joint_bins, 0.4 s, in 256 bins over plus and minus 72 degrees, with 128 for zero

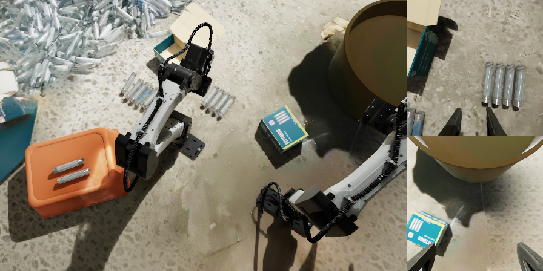R joints -13 77 99 -83 -6 -12, 279 -277 309, 50 -2 -87, 0 -100 2, 94. L joints 9 40 39 -61 0 2, 177 257 128, 47 8 -88, 12 -99 -2, 30. Camera -217 -36 983, 27 19 -95, 58 -82 0

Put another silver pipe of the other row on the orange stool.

128 128 128 128 128 128 255 123 163 125 136 128 128 81
